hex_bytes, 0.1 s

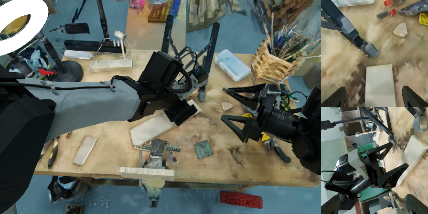R 174 434 252, -83 22 51, 11 96 -24, 91. L 84 520 314, 58 73 36, 50 3 -86, 77. Camera 570, 2 87 50, 100 -2 0

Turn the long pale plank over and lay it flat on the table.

8008008008008008000097ED80D81D7ED7EA7FA27C
